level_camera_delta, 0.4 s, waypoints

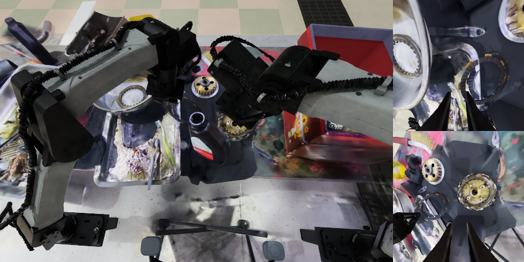R 83 418 254, -11 91 39, 77 32 -54, 25. L -113 479 331, -16 98 9, 98 17 -10, 26. Camera 572, -3 91 42, 100 3 0

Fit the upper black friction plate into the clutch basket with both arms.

R500500500500500500500 L503517506502501497499
